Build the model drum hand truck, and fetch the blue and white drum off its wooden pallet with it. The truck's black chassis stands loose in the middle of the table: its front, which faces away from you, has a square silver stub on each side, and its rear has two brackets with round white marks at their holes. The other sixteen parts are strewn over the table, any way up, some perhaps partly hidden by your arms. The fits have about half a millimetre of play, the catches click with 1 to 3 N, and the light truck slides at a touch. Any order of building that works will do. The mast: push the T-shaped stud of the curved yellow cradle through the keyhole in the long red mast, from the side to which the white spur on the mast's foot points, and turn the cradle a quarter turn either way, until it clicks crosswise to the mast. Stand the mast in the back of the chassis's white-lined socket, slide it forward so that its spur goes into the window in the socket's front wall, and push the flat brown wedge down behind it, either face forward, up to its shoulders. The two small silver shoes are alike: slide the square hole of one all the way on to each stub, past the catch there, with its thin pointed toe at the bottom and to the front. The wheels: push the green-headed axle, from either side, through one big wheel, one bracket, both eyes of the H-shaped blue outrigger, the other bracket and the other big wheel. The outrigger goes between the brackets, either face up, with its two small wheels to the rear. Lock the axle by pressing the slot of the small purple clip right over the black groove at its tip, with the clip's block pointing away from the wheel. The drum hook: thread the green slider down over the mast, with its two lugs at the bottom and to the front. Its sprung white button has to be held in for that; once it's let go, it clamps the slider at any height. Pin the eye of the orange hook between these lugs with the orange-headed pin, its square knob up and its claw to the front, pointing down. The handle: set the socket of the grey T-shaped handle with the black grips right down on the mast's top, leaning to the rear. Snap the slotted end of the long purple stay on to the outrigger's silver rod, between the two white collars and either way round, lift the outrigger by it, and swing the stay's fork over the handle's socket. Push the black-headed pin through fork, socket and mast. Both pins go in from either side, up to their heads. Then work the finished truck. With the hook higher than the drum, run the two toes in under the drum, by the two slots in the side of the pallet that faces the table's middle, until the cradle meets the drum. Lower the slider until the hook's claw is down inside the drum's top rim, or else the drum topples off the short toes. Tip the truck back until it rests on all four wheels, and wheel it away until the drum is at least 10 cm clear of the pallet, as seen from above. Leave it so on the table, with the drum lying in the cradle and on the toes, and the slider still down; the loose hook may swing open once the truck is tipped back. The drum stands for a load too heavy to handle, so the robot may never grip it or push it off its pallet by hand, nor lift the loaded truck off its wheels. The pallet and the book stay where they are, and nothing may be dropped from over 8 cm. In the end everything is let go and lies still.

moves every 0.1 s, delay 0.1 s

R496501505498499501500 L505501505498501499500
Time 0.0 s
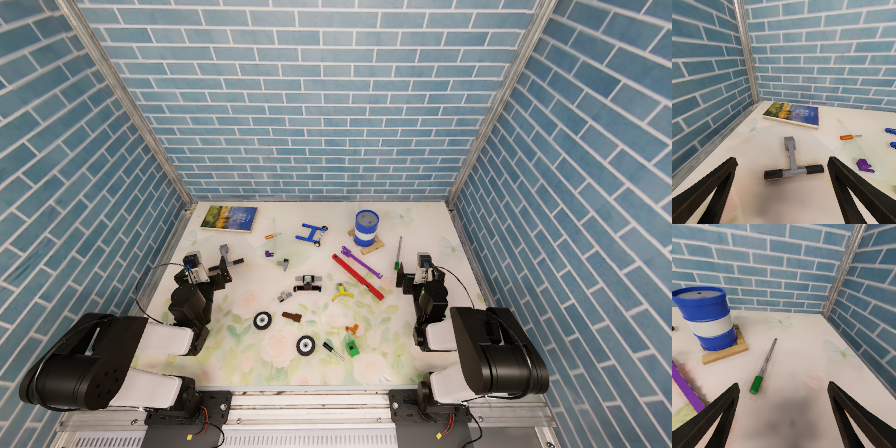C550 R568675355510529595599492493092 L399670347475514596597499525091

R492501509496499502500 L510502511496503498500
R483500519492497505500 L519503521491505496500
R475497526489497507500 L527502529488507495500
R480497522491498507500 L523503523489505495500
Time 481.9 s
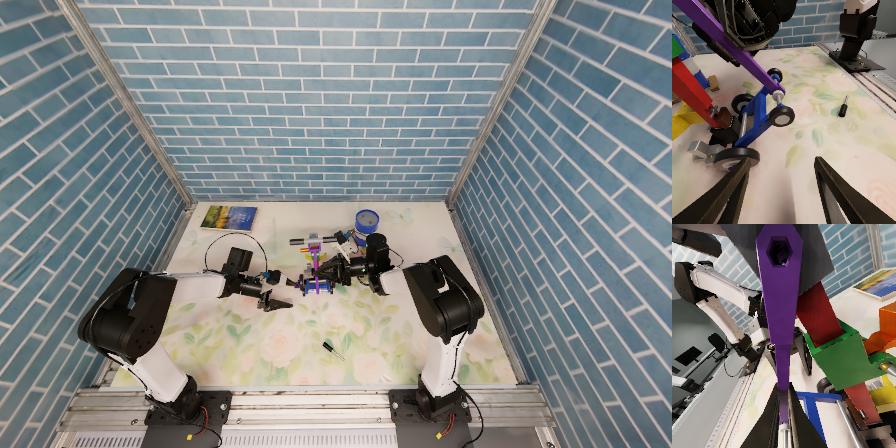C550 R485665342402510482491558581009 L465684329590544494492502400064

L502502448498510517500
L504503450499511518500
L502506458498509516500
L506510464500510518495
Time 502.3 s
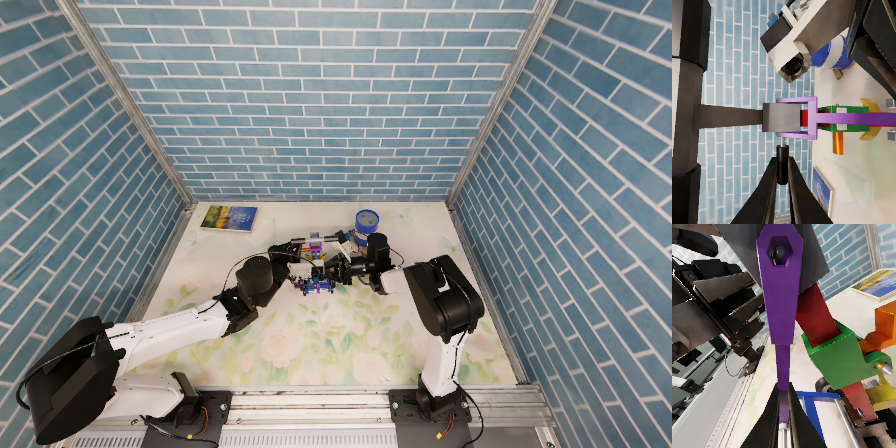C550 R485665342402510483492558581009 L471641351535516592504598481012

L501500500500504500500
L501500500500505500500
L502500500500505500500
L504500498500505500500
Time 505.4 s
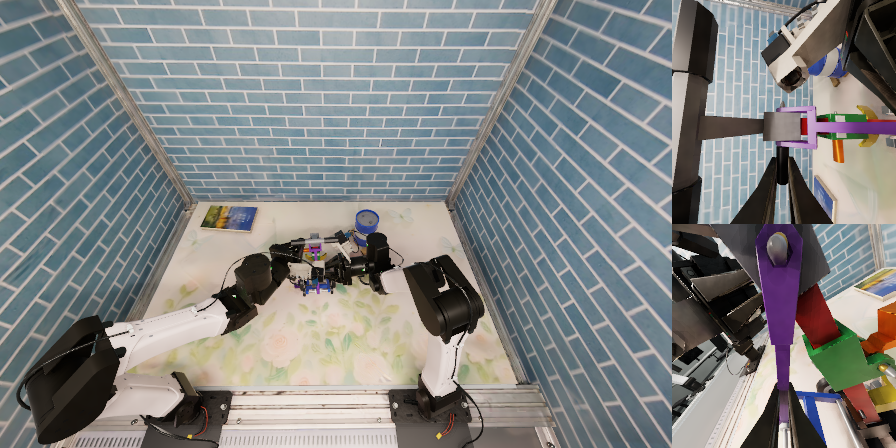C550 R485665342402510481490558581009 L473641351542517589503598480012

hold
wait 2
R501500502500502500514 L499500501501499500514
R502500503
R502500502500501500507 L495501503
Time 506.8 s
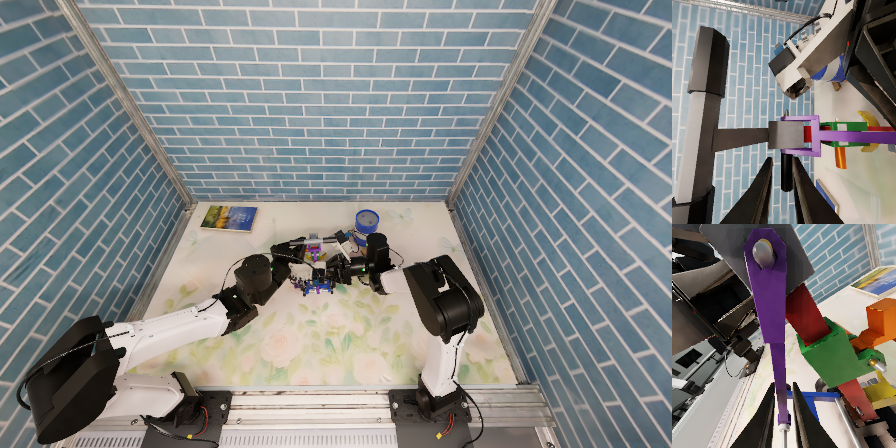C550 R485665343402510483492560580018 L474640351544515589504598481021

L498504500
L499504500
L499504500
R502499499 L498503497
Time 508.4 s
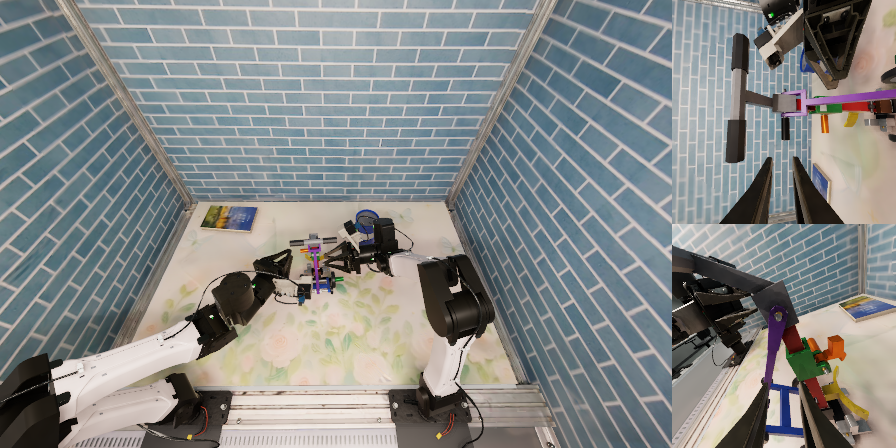C550 R492658353402516487492531595034 L466639339541516590503598481021

R502504510512501493506 L502500494
R503506508511500493506 L502499495
R503503509512500493500 L502498496
R503501508512499493505 L502499498
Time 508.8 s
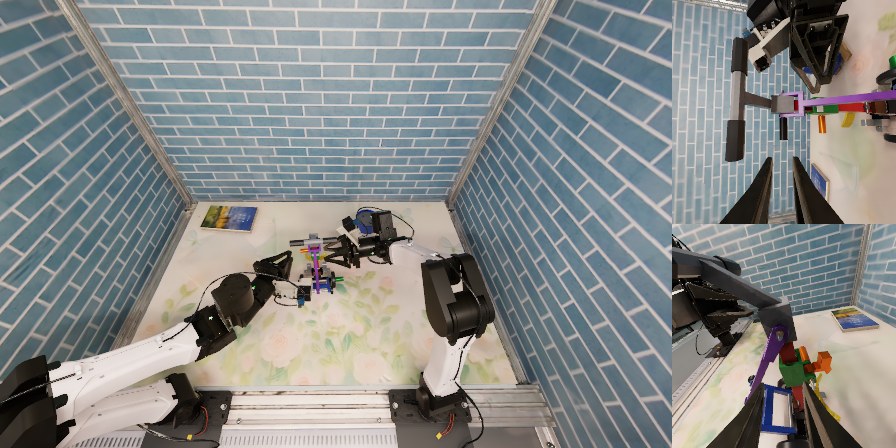C550 R491655355403522489492515599041 L466639338542516589503598481021

R504504506510499493505
R504505505508499493500
R504506504506499494500
R504508503504499494500
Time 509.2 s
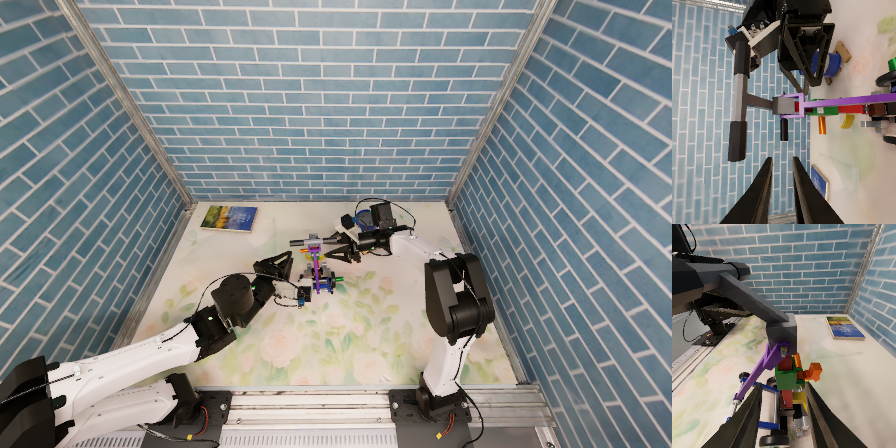C550 R492653356404527490491503600044 L466639338542516589503598481021

R503509503501499495500
R503510503499500496500
R503511503497501497500
R503510502496501497500
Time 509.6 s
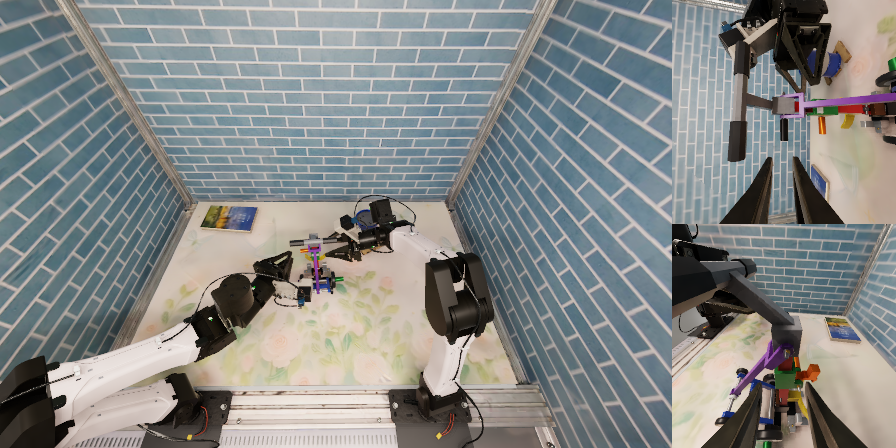C550 R492652356405529490489498599044 L466639338542516589503598481021

R502510503495501498500
R502509503495501498500
R502507503496501498500
R501503502497501499500
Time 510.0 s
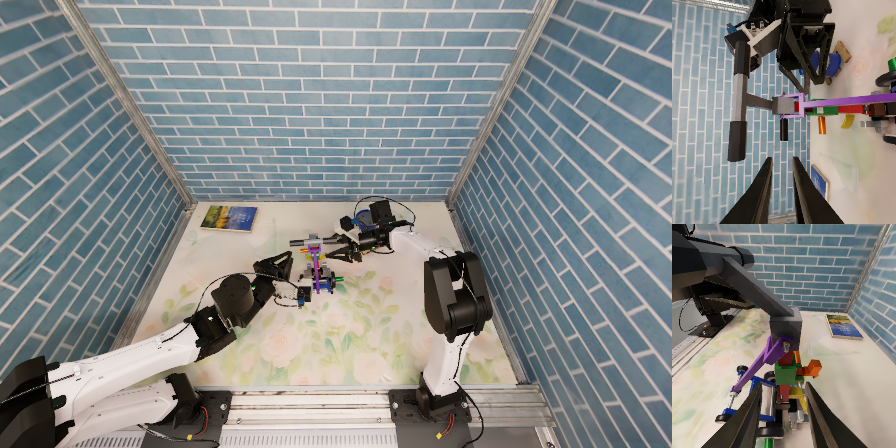C550 R492655356405531490490502599044 L466639338542516589503598481021

hold
hold
hold
R496500499
R492501498500499500500
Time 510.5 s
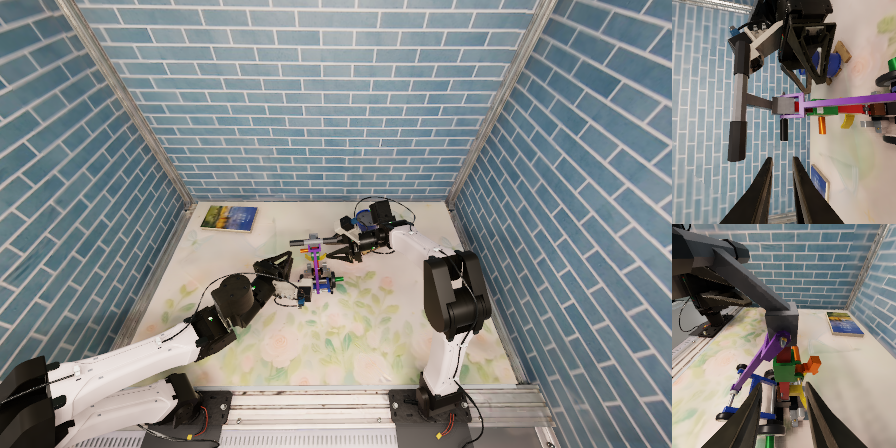C550 R493655357405531490490503599044 L466639338542516589503598481021

R488502497
R486503496501499500500
R484504495
R485506494
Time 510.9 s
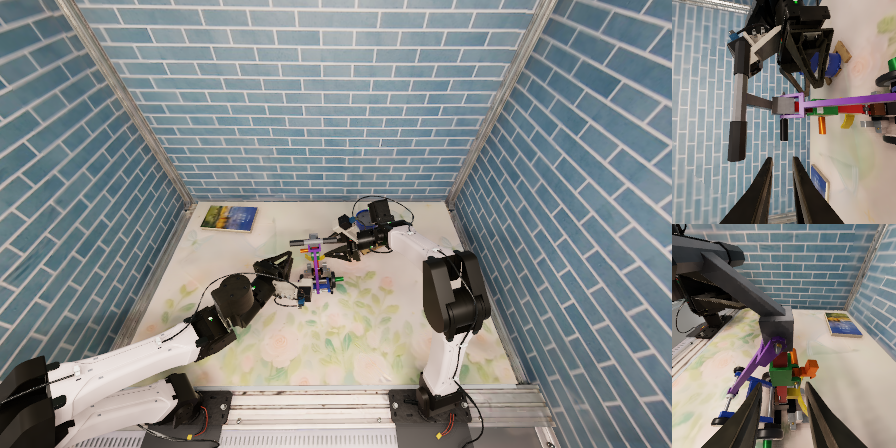C550 R490655357405531490490501599044 L466639338542516589503598481021

R489506495
R493505496
R494505496
R495505495500499500494
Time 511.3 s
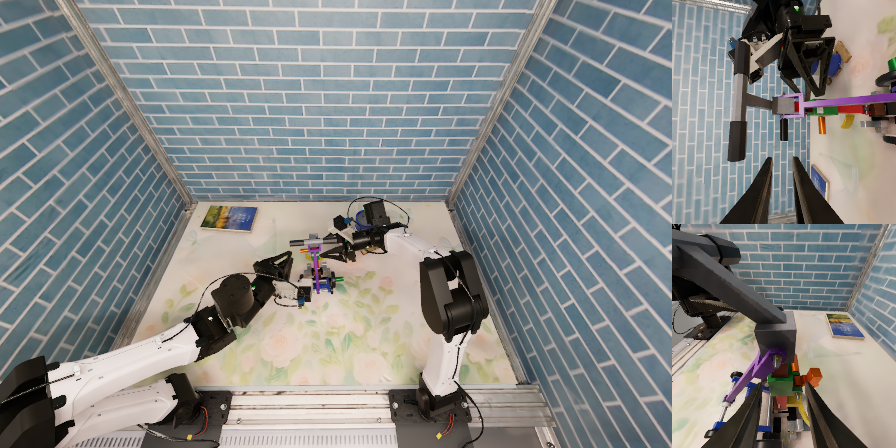C550 R488655357405531491491501600043 L466639338542516589503598481021

R495505494500499500494
R495506494500499500492
R495506494
R493506493
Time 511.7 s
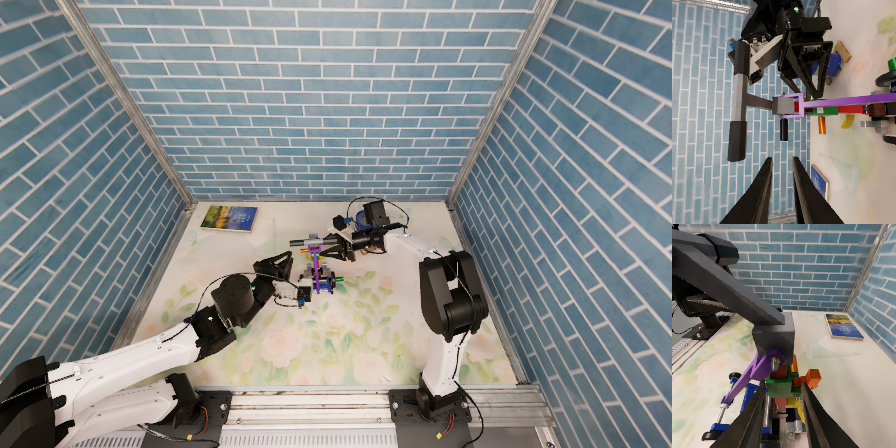C550 R488655357405531491491501600035 L466639338542516589503598481021

R490506493
R490505494
R491503496
R495503498
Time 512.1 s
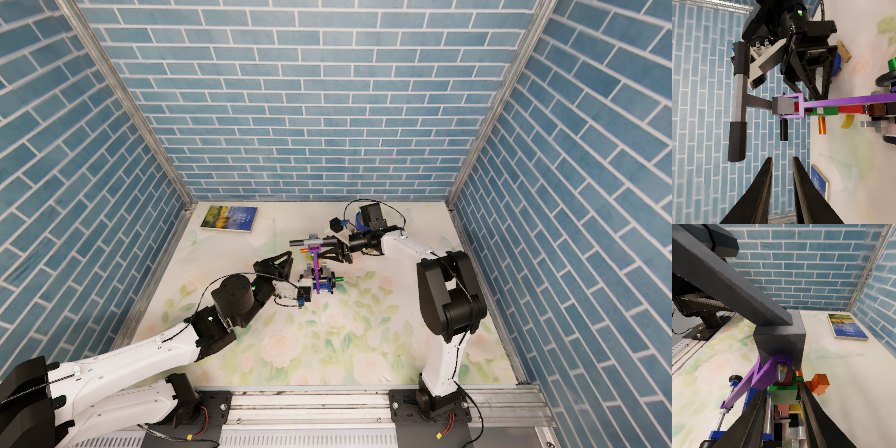C550 R485656356405531490490501599035 L466639338542516589503598481021

R497503498
R498503497
R498503497
R498503497
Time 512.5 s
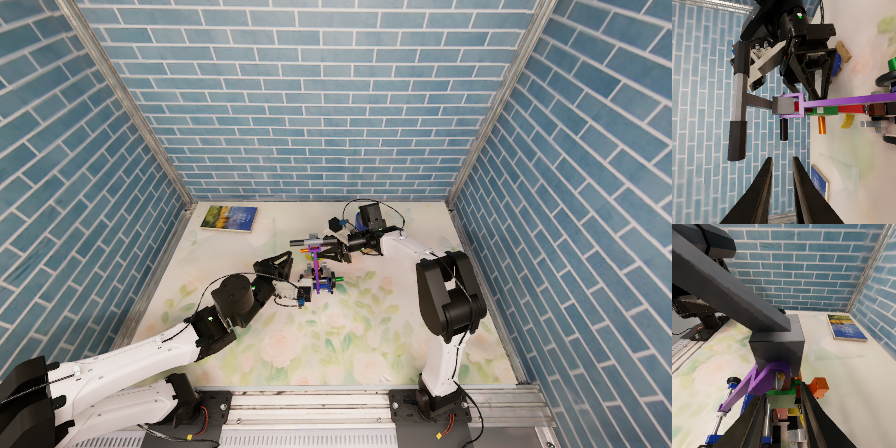C550 R485656356405531490490501600035 L466639338542516589503598481020

R498503497
R499503497
R499502498
hold
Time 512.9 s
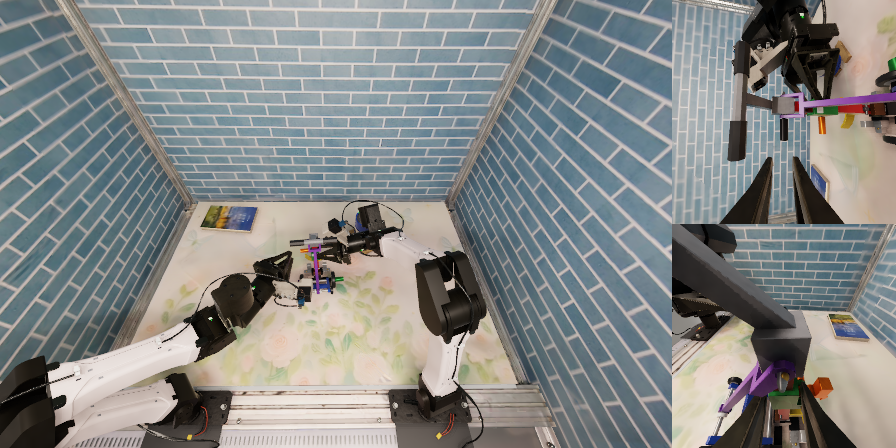C550 R485657356405531490490501599035 L466639338542516589503598481020

hold
R500499500500500500466
R500499500500500500466
R500499500500499500476
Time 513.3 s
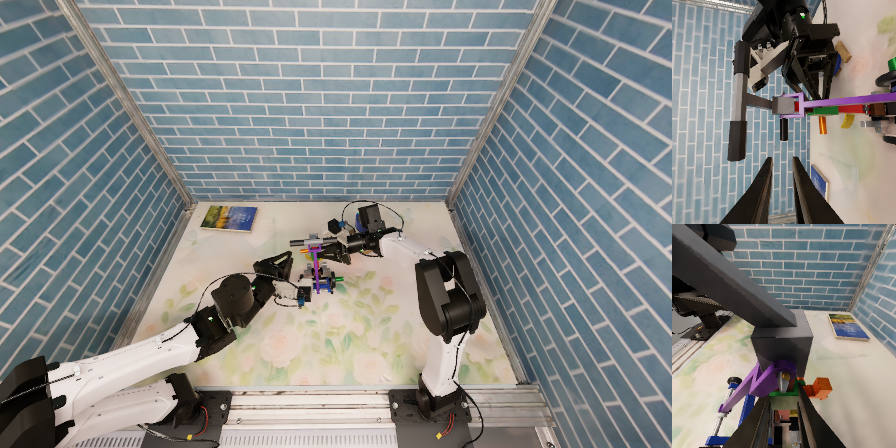C550 R484657356405531490490501599026 L466639338542516589503598481020

R500499499500499500476
R500499499500499500476
hold
hold
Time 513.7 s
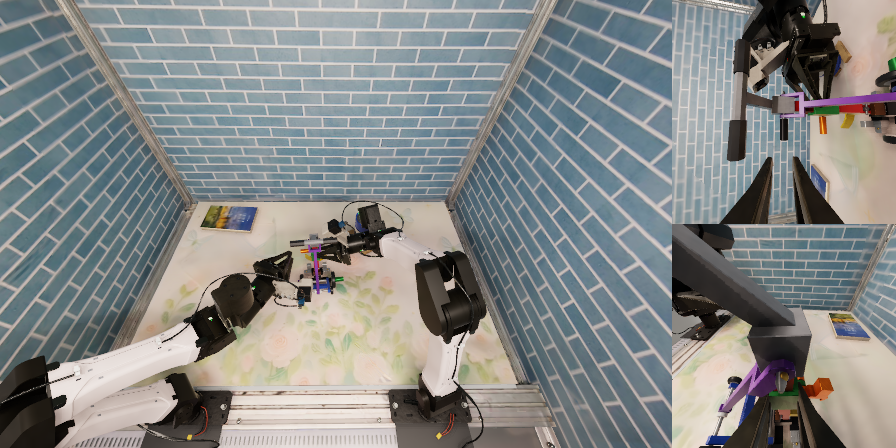C550 R485657356406531490490501599026 L466639338542516589503598481020

hold
hold
hold
hold
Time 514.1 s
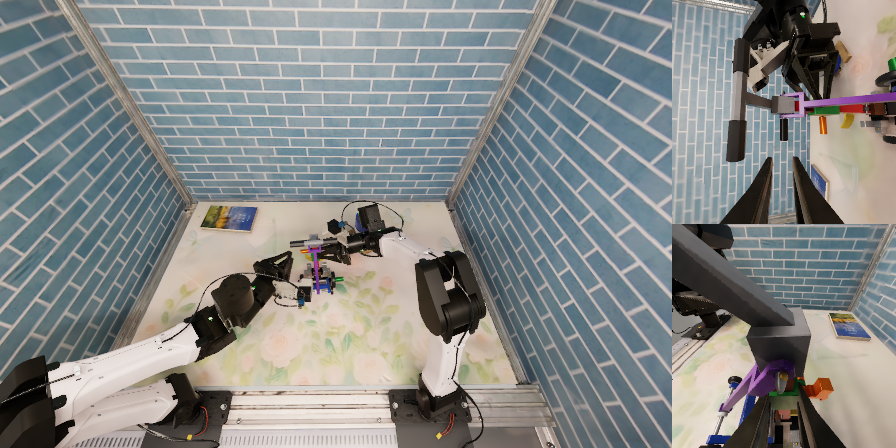C550 R484657355406532489489501599026 L466639338542516589503598481020

hold
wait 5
R502498503500503501490 L499499501
R504498505500505501490 L498499501500499500500
R506499509500510501490 L497497502
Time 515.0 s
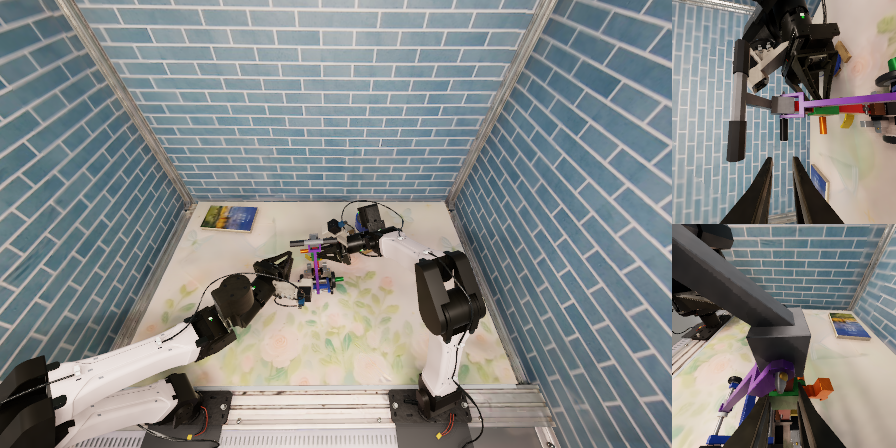C550 R484657356406531490490502599026 L466639338542516589503598481020

R508499512501515500490 L497495502
R509497515502520499490 L496491503500498500500
R511494519502524499490 L495488503
R511494523502527499490 L492483505500497500500
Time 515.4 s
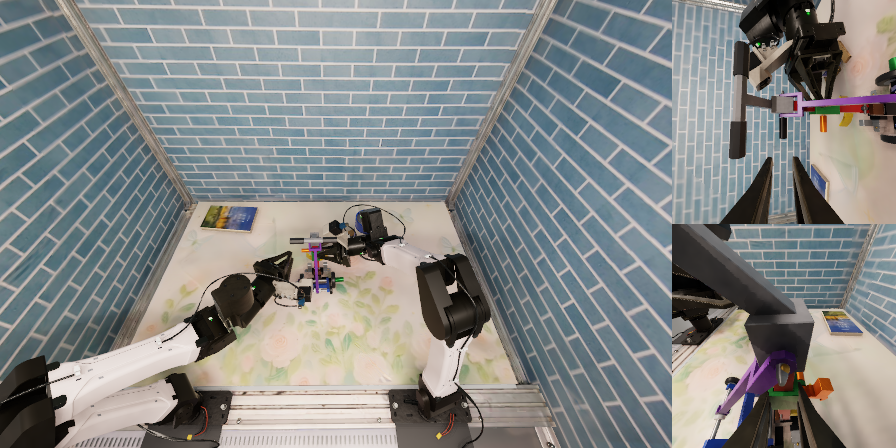C550 R486659357405531502504504600026 L466639338542517589502598480020

R511494525502528499490 L491476506501497499500
R512493528503529499490 L488471507501496498500
R513493530503530499490 L487470508501496499500
R516493532504532499490 L486470508500495499500
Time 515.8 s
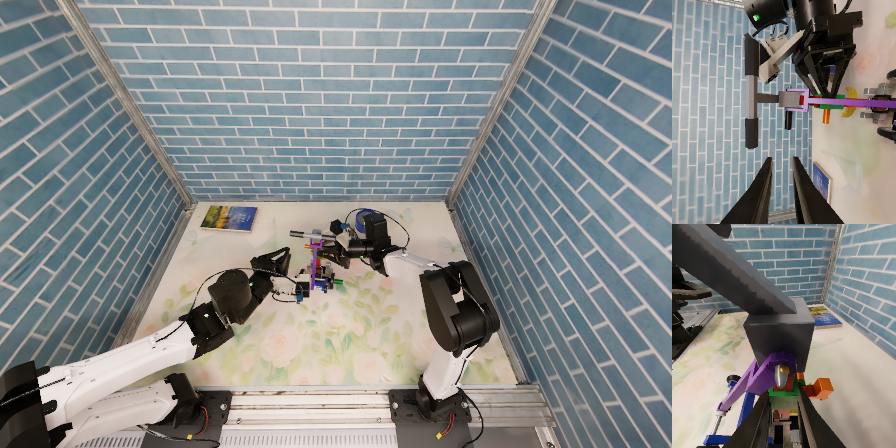C550 R487659360406531516519506598026 L464634340540516590504598481020

R519493534504534499490 L486471508500495500500
R521493535505535499490 L485471507500495500500
R523493536505535499490 L484472508500495500500
R525493537505536499490 L483471508500495500500
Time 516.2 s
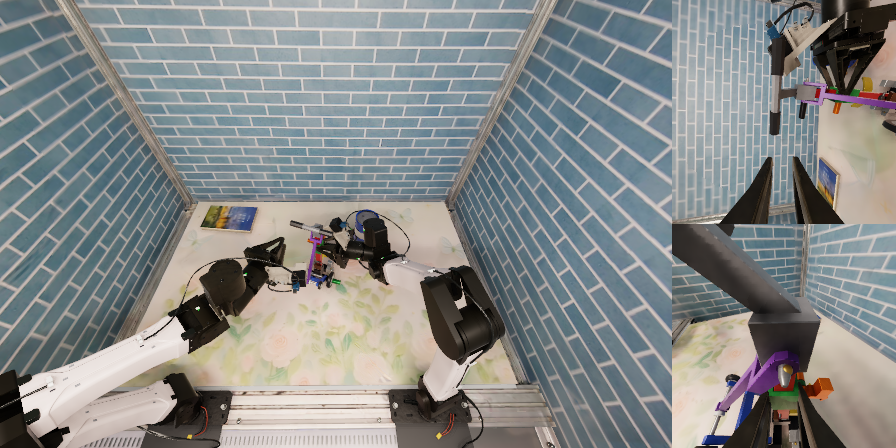C550 R488659364412532535539507592026 L461627342536515592505598482020

R526492537505536499490 L483471507499495500500
R528492536505537499490 L484471506499495500500
R529492534505537499490 L484471506499495500500
R530492533505537499490 L484473505499495500500
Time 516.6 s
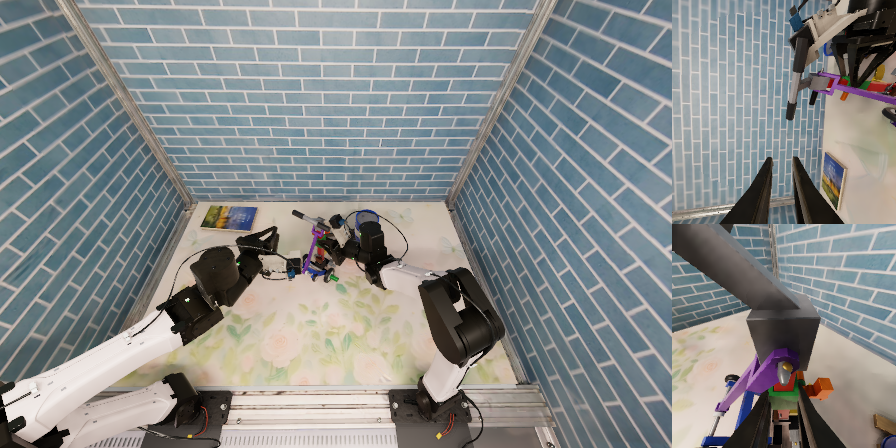C550 R490659371425533556562506579026 L458618345532515593506598482020

R532491533505537499490 L484475505499495500500
R535491533505535499490 L485479504499496501500
R537491532505534499490 L486481504499496501500
R534491528505528499490 L489486502499497500500
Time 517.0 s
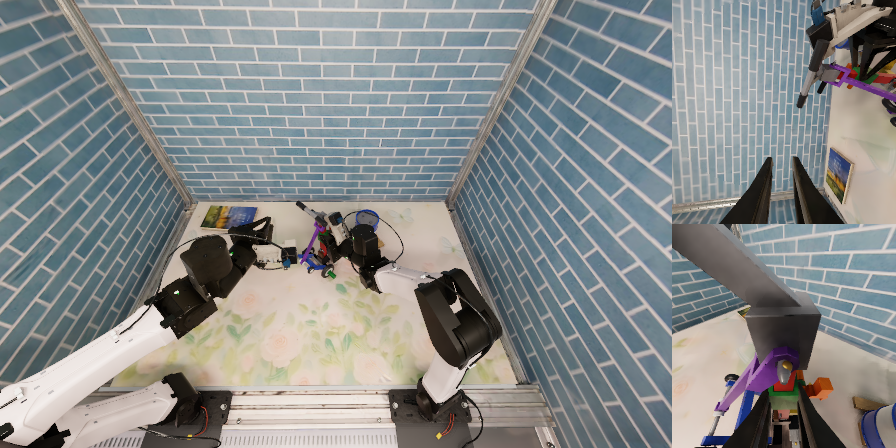C550 R493659375439534571577505564026 L455613346529515594507598482020

R533491525505523499490 L492489501
R531490522505519500490 L493491501
R529490521505516500490 L493490501
R530491521505515500490 L493487501
